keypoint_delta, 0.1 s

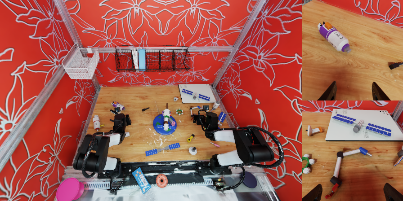R 383 789 515, 3 47 88, 100 -5 -1, 94. L -196 783 494, -6 47 88, 96 -22 18, 54. Camera 863, 0 77 64, 100 -1 0

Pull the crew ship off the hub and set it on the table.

L525485490500446517502478515
